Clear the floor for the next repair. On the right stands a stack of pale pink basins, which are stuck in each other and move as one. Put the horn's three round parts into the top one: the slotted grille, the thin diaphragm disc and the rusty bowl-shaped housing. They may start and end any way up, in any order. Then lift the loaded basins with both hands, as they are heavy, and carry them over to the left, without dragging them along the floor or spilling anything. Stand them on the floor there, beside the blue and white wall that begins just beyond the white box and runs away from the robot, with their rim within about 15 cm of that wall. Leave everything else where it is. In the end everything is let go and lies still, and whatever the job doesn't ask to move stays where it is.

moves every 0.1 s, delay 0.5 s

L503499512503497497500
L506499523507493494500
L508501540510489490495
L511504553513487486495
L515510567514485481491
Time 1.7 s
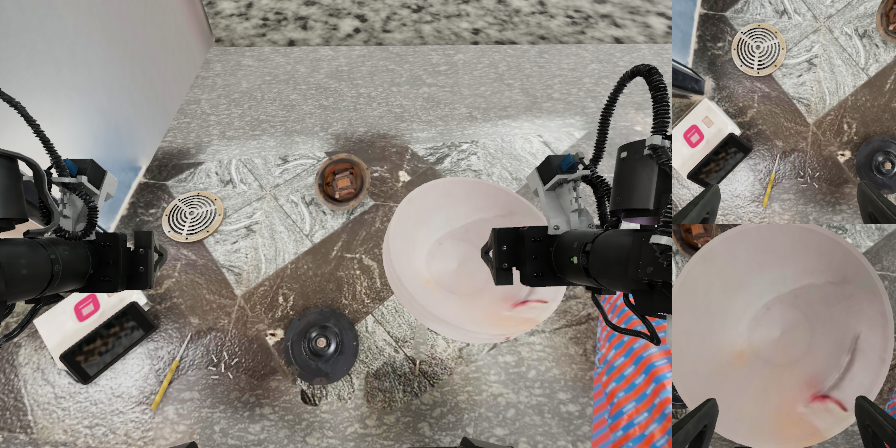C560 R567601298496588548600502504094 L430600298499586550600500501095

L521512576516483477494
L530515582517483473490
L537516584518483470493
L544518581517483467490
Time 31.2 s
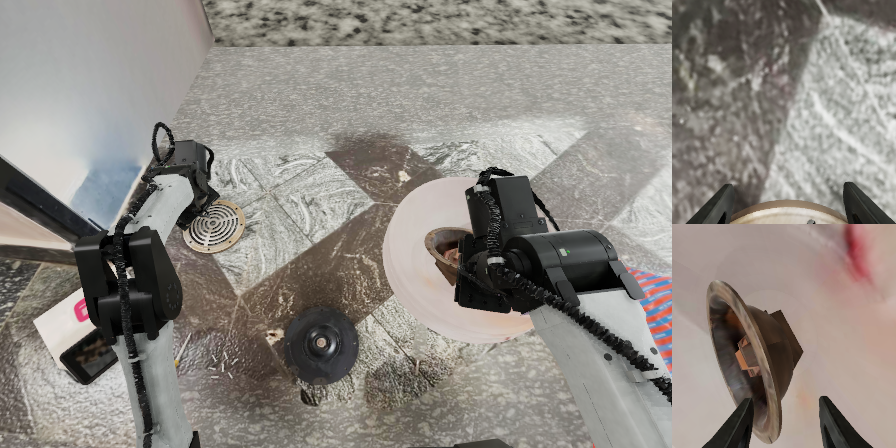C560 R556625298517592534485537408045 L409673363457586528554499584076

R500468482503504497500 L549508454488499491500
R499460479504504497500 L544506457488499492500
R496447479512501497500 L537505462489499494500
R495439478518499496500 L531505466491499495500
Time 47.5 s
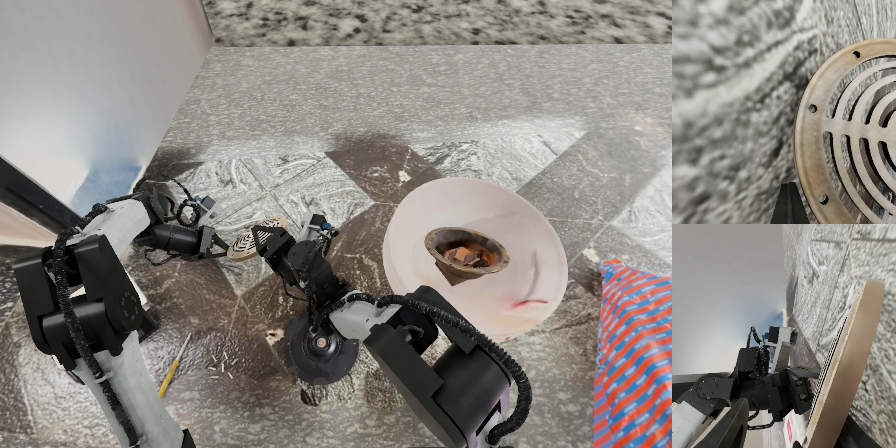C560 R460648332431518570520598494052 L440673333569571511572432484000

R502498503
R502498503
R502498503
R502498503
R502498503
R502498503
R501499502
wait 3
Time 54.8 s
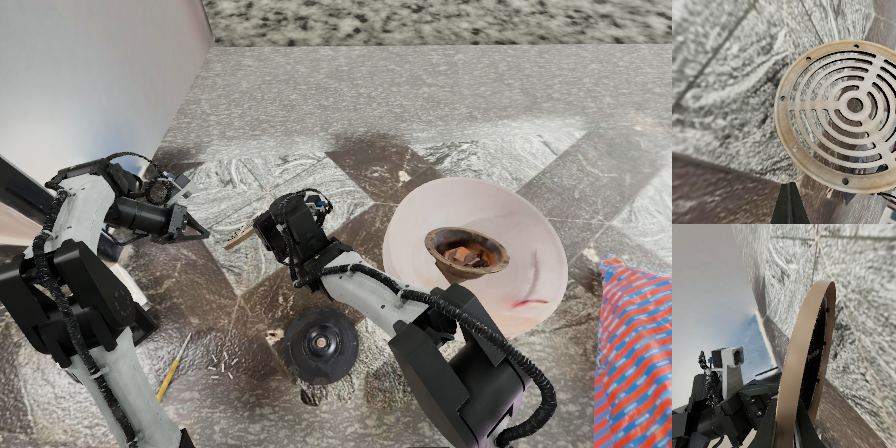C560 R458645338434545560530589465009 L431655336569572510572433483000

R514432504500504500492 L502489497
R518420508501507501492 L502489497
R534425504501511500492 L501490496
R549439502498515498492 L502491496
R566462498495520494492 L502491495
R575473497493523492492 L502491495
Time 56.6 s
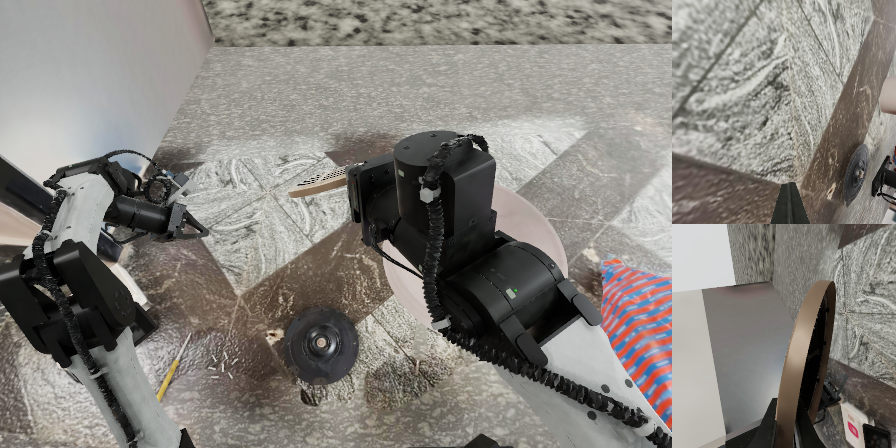C560 R508583320463539584510592462009 L431655336569572511572433483002

R566508501505516497492 L558462437495509486512
R558519501506514496492 L558464432493509486508
R538536505504508496492 L555471431496508487512
R523544509503503496492 L550475434499508488508
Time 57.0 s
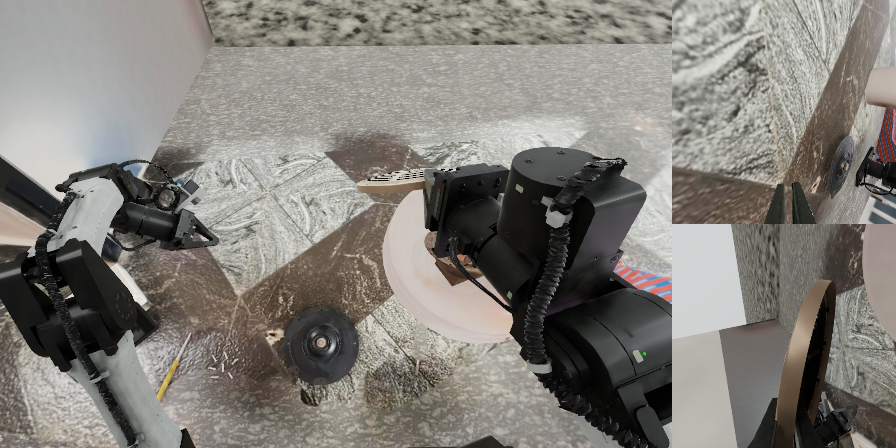C560 R534580316482538591502592462009 L439654330574567504567427486008

R511542511503501497492 L544488438501507489511
R508536511503501498492 L538500443502507491507
R508526509503502498492 L525522458500505494505
R508521508503502498492 L515538472498503497500
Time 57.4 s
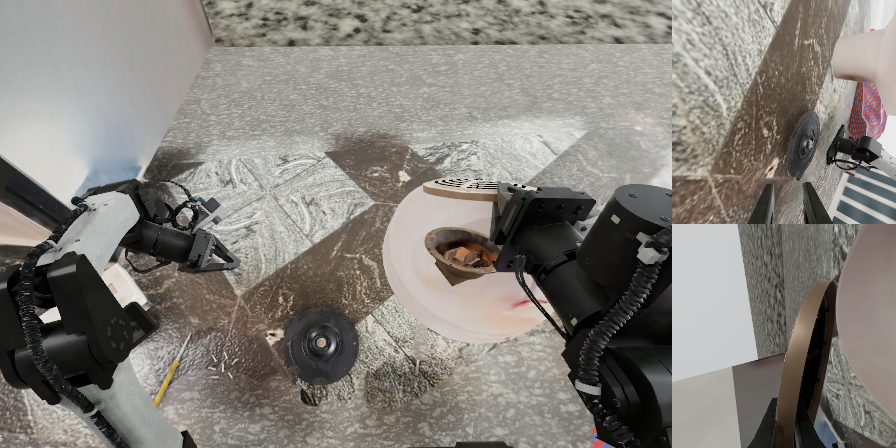C560 R556585312501535594495594465009 L455647312582557493556418486023

R508528506495502498492 L505537484499502499500
R507538503487502498492 L501533487497502500500
R507521504492502498492 L501517490498501499500
R507509503496502498492 L501504492500500498500
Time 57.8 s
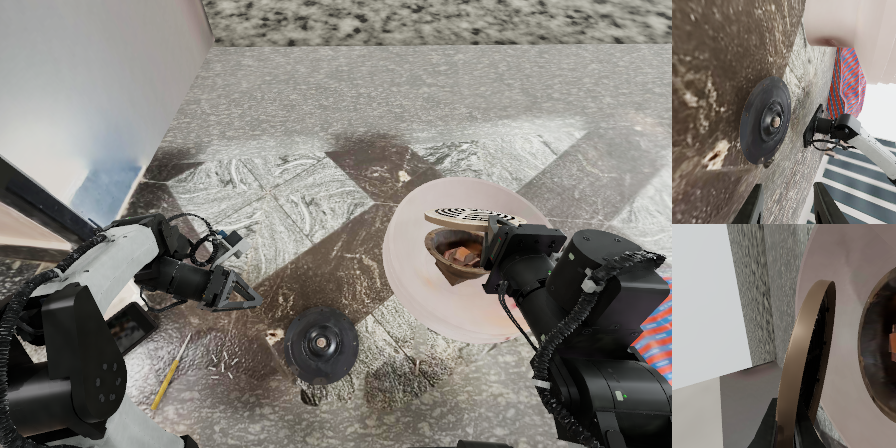C560 R559602312502539592495592462009 L467647292587547484546412489035

R507505502498502498514 L502499491
R507505501499502498512 L502498490
R507506500501502498519 L502498489
R507508500501502498510 L502498489
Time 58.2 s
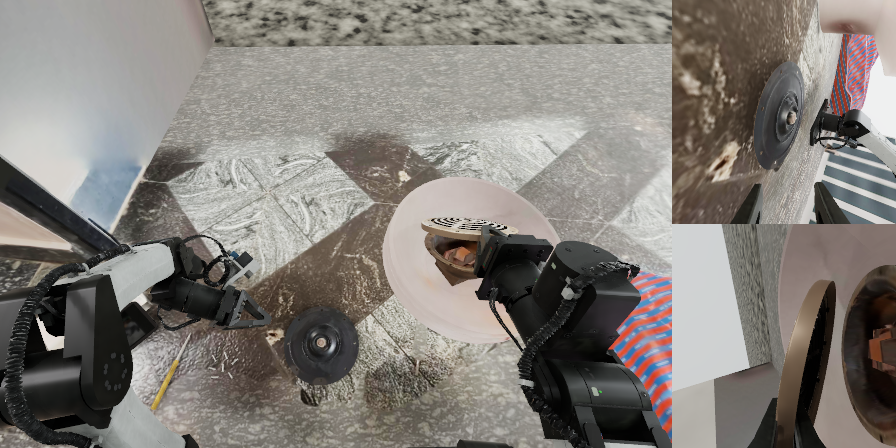C560 R559608311502541591494591460009 L469657288587545482544411491036

R508516505498503498506 L502498489
R508521510495504498500 L502498489
R508519511495504498500 L502498489
R507518510495503499500 L501498491
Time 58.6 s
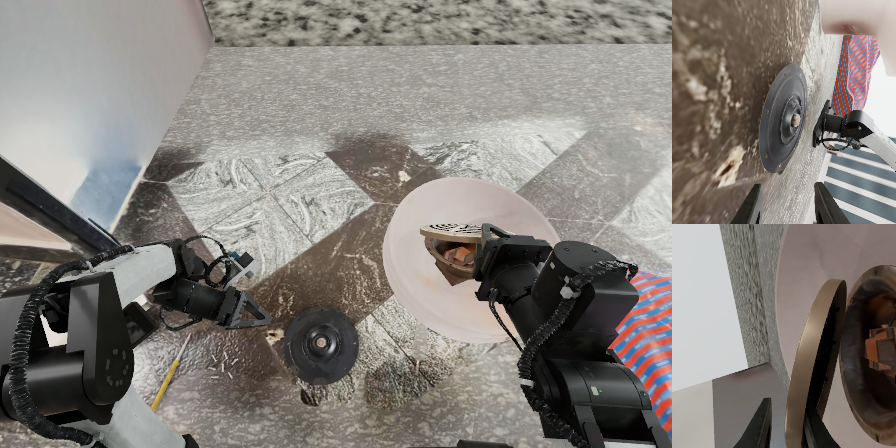C560 R559608311502540591494591460022 L469658288588545483544411490036

R509515507496504499500 L500496495
R508513507496504498500 L500496497
R507513507496503498500 L500496497
R508513506496504498500 L500496497
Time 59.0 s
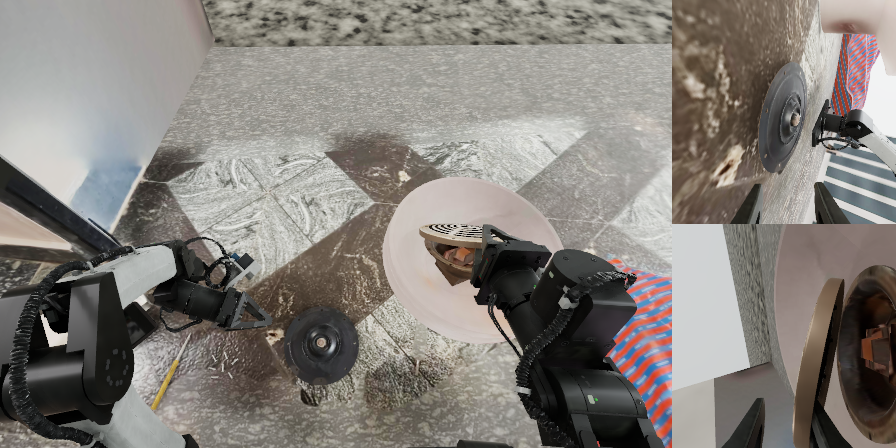C560 R559610310502540592494592460030 L469658287588544482543410490036

R509513506496504499500 L500496497
R509513506496504499500 L500496497
R509513506496504499500 L500496497
R507513506496503498500 L500496498
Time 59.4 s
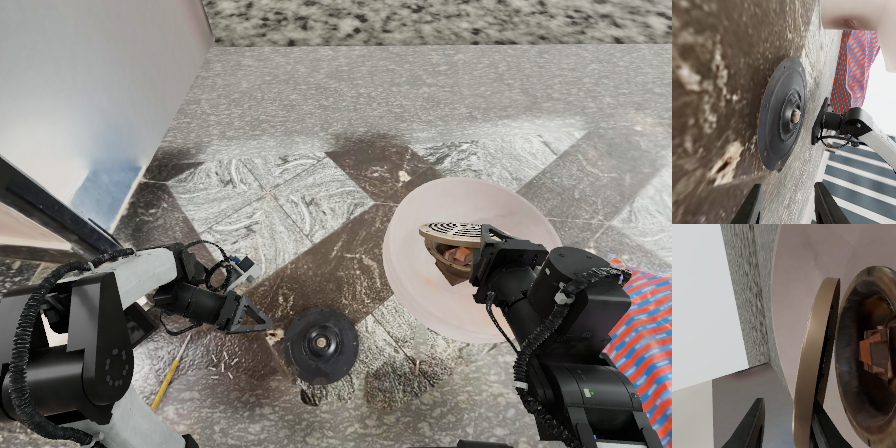C560 R559611311503540592494591460030 L469659286588544482543410491036

R507513506496503498500 L500496498
R507513506496503499500 L500496498
R508513506496504499500 L500495498
R509516493490503498500 L503505494498501502500
R509518479484502497500 L506515490497502503500
R508522466478502498500 L506521491498502503500
R507520459476502498500 L504525497500501503500
R506515457472501498500 L502526502500501503500
R506516457468501498500 L502527502
R503497465472497496500 L502527501498501502500
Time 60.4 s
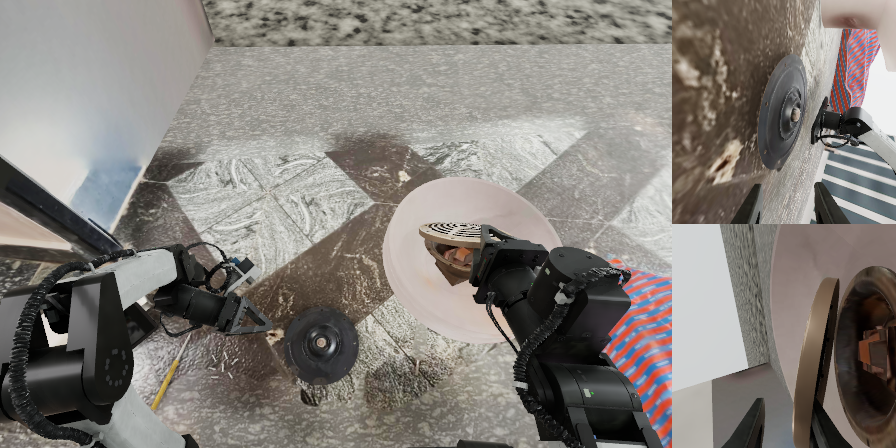C560 R559612310503542591494591458030 L470659285588543481542410492036

R500481472478493494500 L503525500498501502500
R507480488483482484505 L504525500498501502500
R516486500486472475505 L506526499498501502500
R528506508487466469509 L511518498497501502500
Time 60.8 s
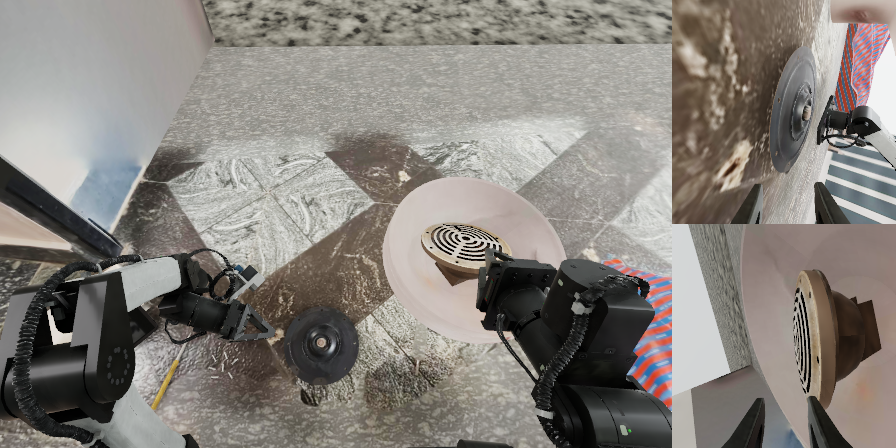C560 R559612299503555583493583445030 L470664283588544482543410491036

R532519512487461467507 L515513497498502503500
R536526510490458467510 L518513496499502504500
R539523508493456467507 L518513496500502505500
R544517504498455468510 L517513498502502506500
